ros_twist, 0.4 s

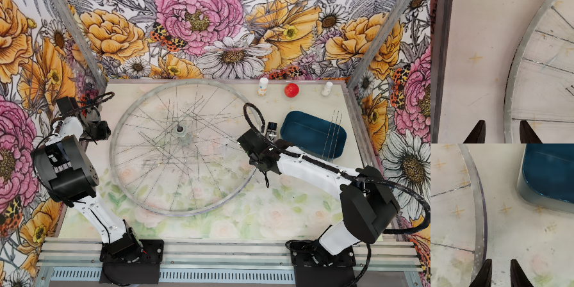R 311 -140 111, 55 -21 -81, -24 -97 9, 21. L 414 472 82, 48 -6 -88, 4 -99 10, 36. Camera -124 29 928, 51 1 -86, 2 -100 -1

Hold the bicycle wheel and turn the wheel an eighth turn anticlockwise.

right_twist: {linear: {x: 0.001, y: -0.119, z: -0.002}, angular: {x: 0.04, y: 0.02, z: -0.11}}
right_gripper: {position: 0.021}
left_twist: {linear: {x: 0.063, y: -0.003, z: 0.001}, angular: {x: 0.01, y: -0.02, z: -0.21}}
left_gripper: {position: 0.036}
